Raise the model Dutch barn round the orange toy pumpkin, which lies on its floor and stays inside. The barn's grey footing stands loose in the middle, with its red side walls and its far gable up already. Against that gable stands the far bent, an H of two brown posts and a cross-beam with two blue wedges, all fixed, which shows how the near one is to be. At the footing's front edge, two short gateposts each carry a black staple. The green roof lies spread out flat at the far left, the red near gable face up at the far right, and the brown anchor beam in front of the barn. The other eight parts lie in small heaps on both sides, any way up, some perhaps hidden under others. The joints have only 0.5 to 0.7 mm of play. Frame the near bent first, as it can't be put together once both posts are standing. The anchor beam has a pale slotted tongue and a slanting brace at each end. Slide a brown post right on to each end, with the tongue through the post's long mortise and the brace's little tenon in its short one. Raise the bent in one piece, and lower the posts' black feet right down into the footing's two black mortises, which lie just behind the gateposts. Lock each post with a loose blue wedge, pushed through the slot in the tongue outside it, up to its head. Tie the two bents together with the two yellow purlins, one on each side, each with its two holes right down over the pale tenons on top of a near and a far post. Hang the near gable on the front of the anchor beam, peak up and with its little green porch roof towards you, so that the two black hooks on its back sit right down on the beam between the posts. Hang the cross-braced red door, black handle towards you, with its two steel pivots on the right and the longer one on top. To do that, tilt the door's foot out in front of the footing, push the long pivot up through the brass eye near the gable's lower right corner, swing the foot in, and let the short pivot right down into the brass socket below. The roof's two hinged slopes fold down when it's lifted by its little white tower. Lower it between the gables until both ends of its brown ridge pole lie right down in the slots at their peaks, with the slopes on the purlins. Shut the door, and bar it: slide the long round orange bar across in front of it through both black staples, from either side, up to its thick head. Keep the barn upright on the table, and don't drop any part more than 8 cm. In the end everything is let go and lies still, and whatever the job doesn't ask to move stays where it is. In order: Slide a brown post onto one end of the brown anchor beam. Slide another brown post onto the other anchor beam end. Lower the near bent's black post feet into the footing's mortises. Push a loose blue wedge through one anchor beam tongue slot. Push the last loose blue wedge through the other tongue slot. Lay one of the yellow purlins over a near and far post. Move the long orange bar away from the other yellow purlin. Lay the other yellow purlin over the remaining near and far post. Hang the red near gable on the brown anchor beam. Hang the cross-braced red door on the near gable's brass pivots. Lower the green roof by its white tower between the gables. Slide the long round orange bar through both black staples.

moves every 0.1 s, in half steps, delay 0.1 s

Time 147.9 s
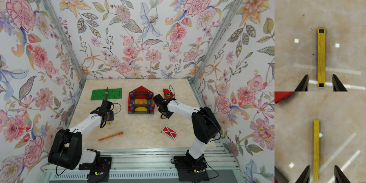C549 R560702370532588535572502430037 L444703359492588546599501516035

hold
hold
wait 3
R493494499493498507500
R486490498485494513500
R483480501477494522500
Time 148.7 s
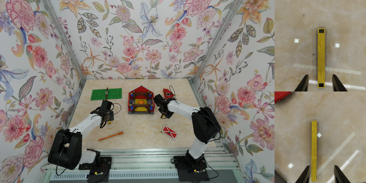C549 R561702370532589533571500430037 L444703359492588546599501516035

R478472507473492530500
R482472508472494531496
R483476507470494530500
R485484508473494527500
R485490511477494525500
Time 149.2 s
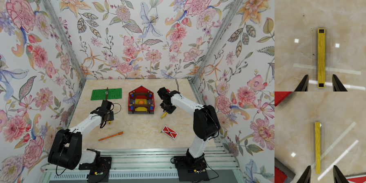C549 R562697374520596521570501428034 L444703359492588546599501516035

R488500511485494519500
R488506508491496513500
R486506506495496512500
R485504508499496510500
R485504511500496508500
